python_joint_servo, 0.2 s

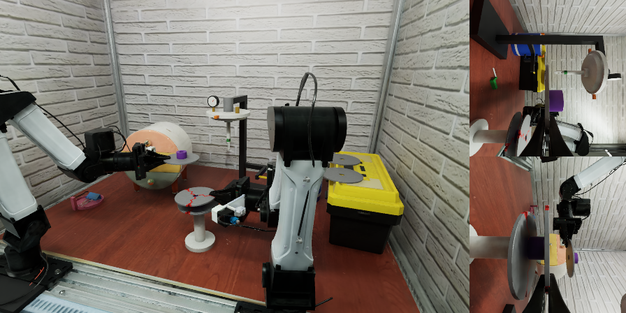R joints 12 86 14 62 -71 -100, 222 -95 147, 11 99 -6, 1 5 100, 4. L joints -14 82 24 58 49 -90, 307 92 202, 44 -90 -1, 1 0 100, 4. Camera -350 -300 462, 92 24 -32, 25 -97 0
right.servo_j([0.211, 1.494, 0.245, 1.076, -1.243, -1.738])
right.gripper.move(0.004)
left.servo_j([-0.250, 1.436, 0.422, 1.011, 0.856, -1.566])
left.gripper.move(0.004)

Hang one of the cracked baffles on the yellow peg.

right.servo_j([0.208, 1.366, 0.255, 0.929, -1.185, -1.671])
right.gripper.move(0.000)
left.gripper.move(0.000)
